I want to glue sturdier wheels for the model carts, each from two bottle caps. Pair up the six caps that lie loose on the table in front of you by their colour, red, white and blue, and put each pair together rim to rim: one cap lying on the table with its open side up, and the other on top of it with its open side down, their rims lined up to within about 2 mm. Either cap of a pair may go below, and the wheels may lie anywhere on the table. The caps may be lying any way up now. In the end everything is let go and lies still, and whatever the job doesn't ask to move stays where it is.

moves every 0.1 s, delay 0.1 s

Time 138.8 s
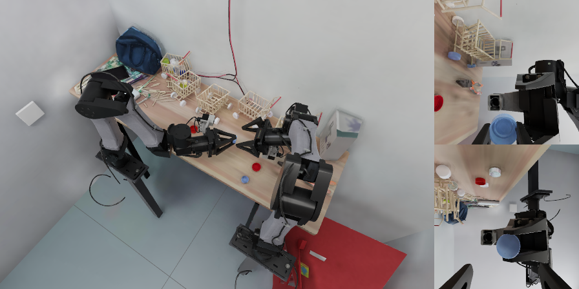C559 R520678362416548525470498404071 L516683367598503519504400497027

R492507500500496501500 L500489496497502495490
R495507501 L501491496497502496490
R495507501 L501493496498502497490
R495507501 L501495497
R495507501 L500497498
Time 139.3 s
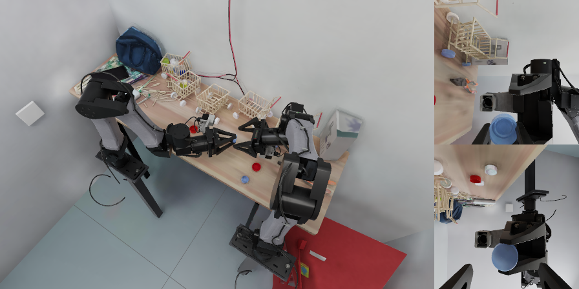C559 R519678362415548524472498404071 L516682366598500518500400500027

R496506501 L500498499
R497504500
R499502500
hold
hold
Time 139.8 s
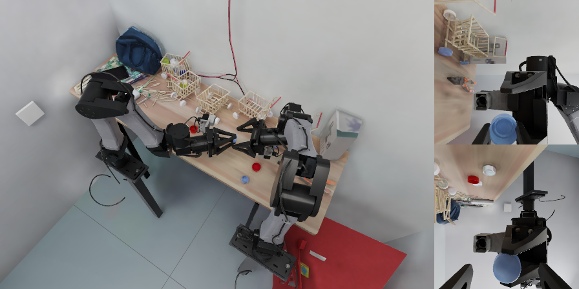C559 R518679362415547522474498404071 L516681366599499517499400500027

hold
hold
hold
R500501499499500500460
R500501499499500500460
R500501499499500500466
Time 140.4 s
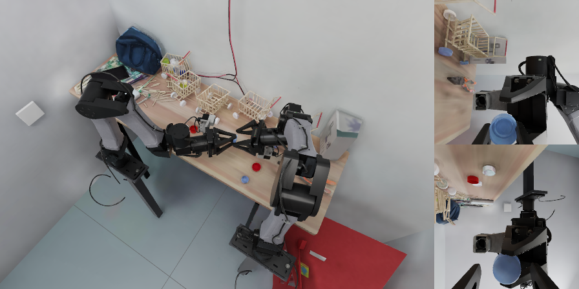C559 R518680362415547522474498403043 L516681366599499517499400500027

R500500499499500500487
R500500500500500500492
R500500500500500500492
R500500500500500500492
L500499500500500500530
L500499500500500500530
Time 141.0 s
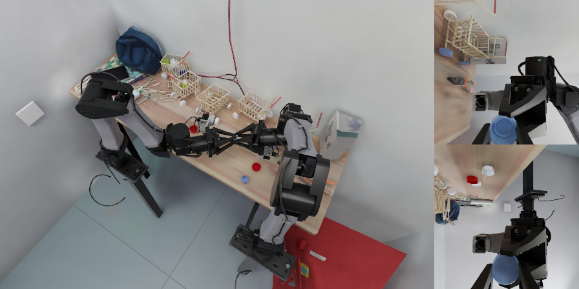C559 R518680362414547522474497403028 L516681366599499517499400500032

L500499500500500500519
hold
R509502493497503498490
R518504487494506497490
R515513473499499487490
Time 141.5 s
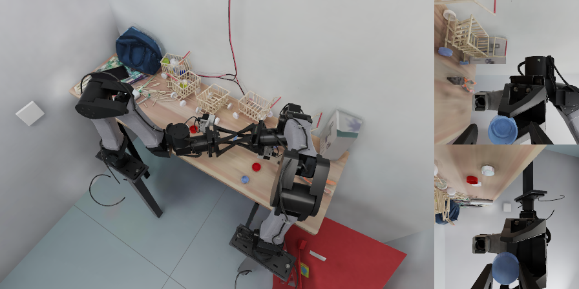C559 R519680361414547522473496404027 L516681366599499517499400500056

R509519461505492476490
R500522455512483469490 L494502506504499503500
R497522457516478466490 L487504511507498505500
R499525462518475465490 L485510522517497511500
R503528467519474464490 L486518531525497517500
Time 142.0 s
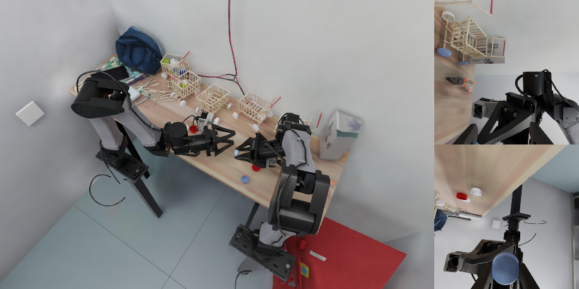C559 R518688347427567516492514401027 L513679367599499517500400496056

R508527473521473464490 L489526540532497522500
R511525480523473464490 L488532540535498526500
R515523486525473465490 L487536537536501529500
R518522490526473465490 L485538535536503531500
R521520495526473465490 L482537535536505533495
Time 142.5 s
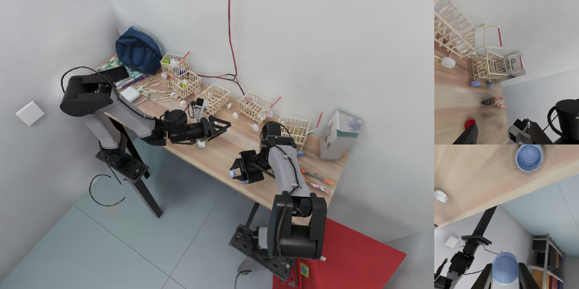C559 R518699335450586511535531412027 L509684382596517524525412461056

R522518499527472465490 L480536535535507533495
R523515503527472465490 L478534534534509534500
R524513507528473466490 L477532533532511534500
R525509512529473465490 L474529531530514534500
R526507515529474465490 L472525531529516533500
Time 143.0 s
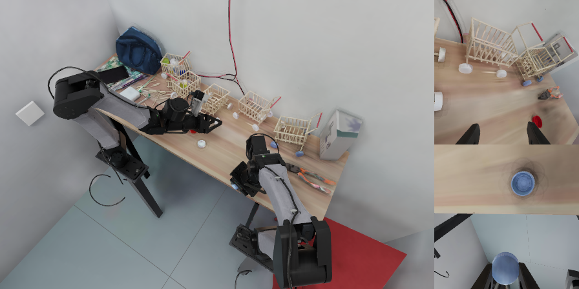C559 R521706329472594518572533439027 L501695395587541528548444433052

R525503520529475466490 L467524528527519533500
R525501523528477467490 L464524525525521534500
R523499527526481470490 L459524521522524534500
R521497529524485472490 L456523518519527534500
R518497531520491478490 L454524511514528532500
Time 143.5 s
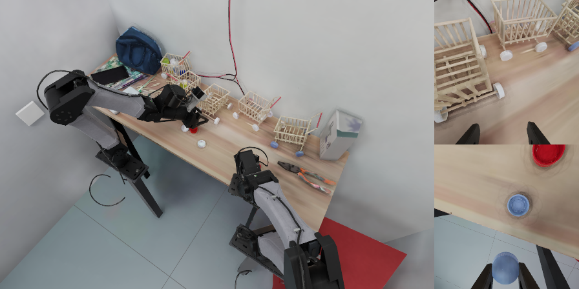C559 R527712330493594534595516475027 L487703406571564528547487413052

R516497531516496484490 L454524505510529530500
R514495528513500489490 L460526498504527526500
R511493523511502492490 L466527494499524523500
R510490519511503494490 L478524492496518517500
R509489517510503495490 L486524492494512513500
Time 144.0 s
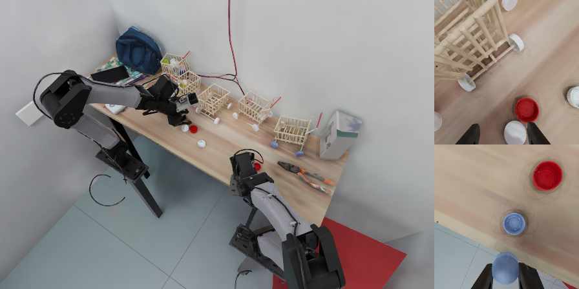C559 R529715334501591541599506484027 L472711409554582518522507403052

R509490515509503495490 L492518494494507509500
R509490515509503495490 L495510497496504505500
R508491513508503496490 L498505500497502503500
R506493509506503497490 L499503501497501502500
R504495505504502499490 L498503501497500502500
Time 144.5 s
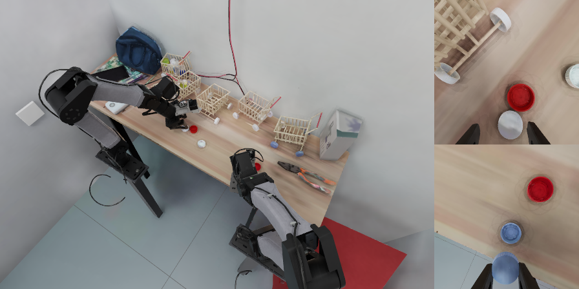C559 R530713337505588546599503483027 L470715407549587512514506401052

R502497502 L498503502497500502500
L498503501497500502500
L499502500
hold
hold
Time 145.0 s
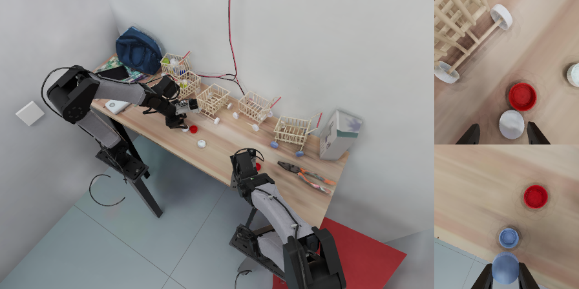C559 R531712338506587549598503483027 L469716408547588510514504401052

hold
hold
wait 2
R500502507501502501490
R501504515502503501490
R503509520502504501490
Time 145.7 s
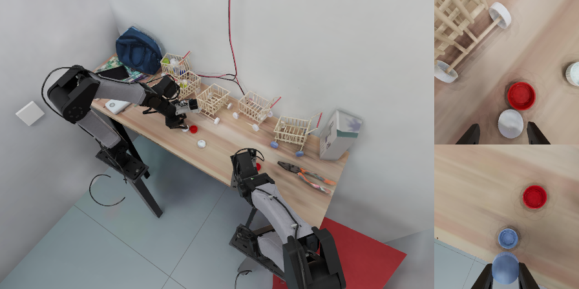C559 R531712339507587549598503482027 L469716407547588509513503401051

R503512522502504501490
R501512518501503501490
R500512512500501500490
R499510507499500500490
R499509503498500500490
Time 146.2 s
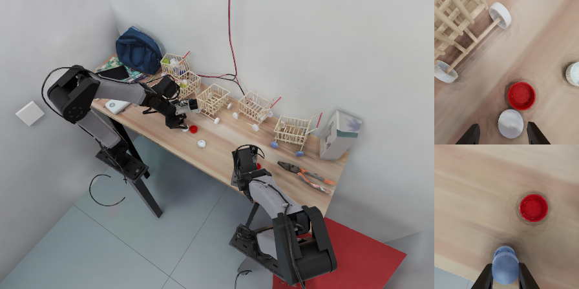C559 R532717343509587548597502477027 L469716407547588509513503401051

R499506502
R499504501
R499503501
R499502501
R498502501
R498502501
R498502501
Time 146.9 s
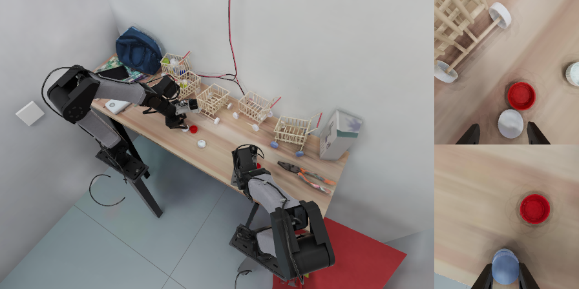C559 R533719344510588547597502476027 L469716407547588509513503401051

R498501501
R498500501
R498499501
hold
R497500500
R496500500500498500490
R497501500
R498501499499499500490
R498501499
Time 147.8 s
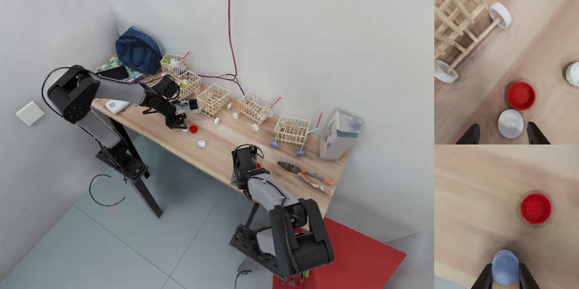C559 R533719344510588546597502476027 L469716407547588509513503401051

R498502499
R498501499
R498500499
R498500499
R498500499
R498500499
hold
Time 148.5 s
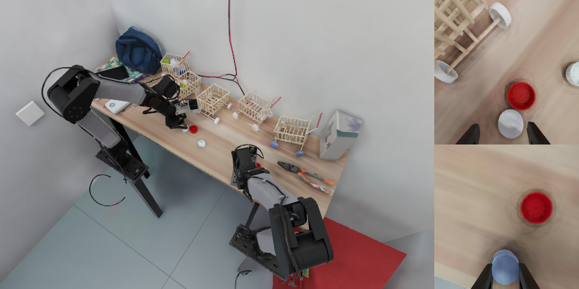C559 R532720344510588546597501477027 L469716407547588509513503401051

hold
hold
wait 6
R500500500500500500520 L500506498499500502500
R500500500500500500520 L499513496497501503500
R500500500500500500515 L498518494496501505500
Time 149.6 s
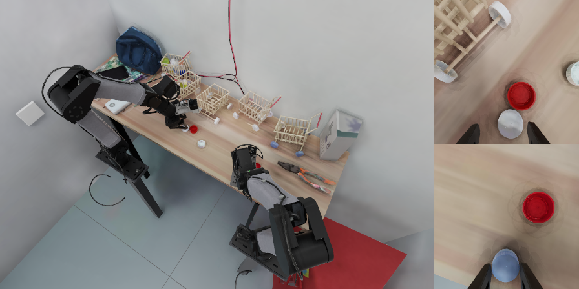C559 R532720343509588546597501477045 L469718407545589507513502401051

L498518494496501505500
R499491503503500501500 L499513495497501503500
R498483507507500502500 L499510497498501502500
R498476509510500503500 L501505498
R498475509511500503500 L502502498
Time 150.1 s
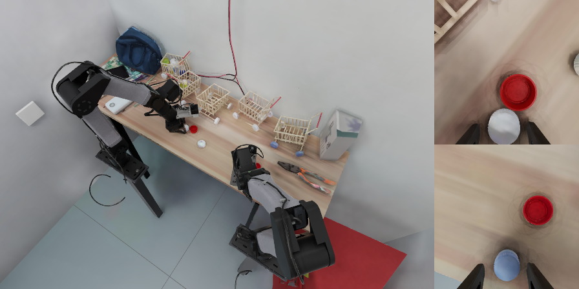C559 R532716345508586551597504477046 L467723406540592502513497401051

R499483505507500502500 L503500499
R500492502503500500500 L503500498
R500498500 L503500499
L503500499
hold
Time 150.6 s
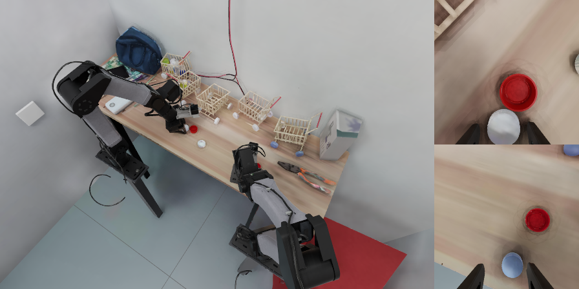C559 R531713346506583556597508478046 L467723406540592503513497401051

hold
hold
hold
L500501498
L500501498
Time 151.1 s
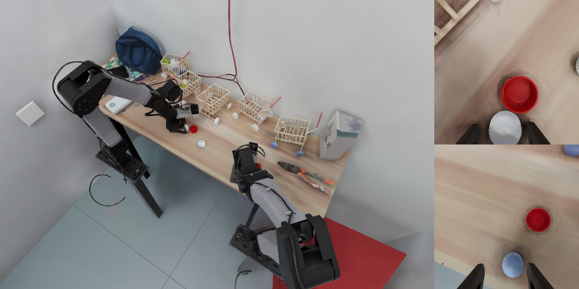C559 R531713346506583556597508478046 L468723406541591503513497401051

L499501498
L499501498
L499501498
R501488504505500501506 L499501498500500501473
R500477508510499502506 L499501499500500501473
R509477520508488498500 L498501499500500501486
R517485530504477493500 L498501500500499501493
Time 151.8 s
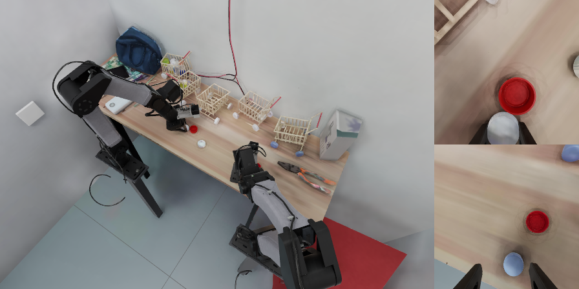C559 R531710347505580559598509480051 L468723406541591503512497401032

R524497536500469490500 L501490503503499497493
R521502538500462490500 L505478506506499494493
R515505535502461492500 L514463493507496492490
R511505533504463494500 L521452480506494491490
R503505526505471498500 L521461459500489497490
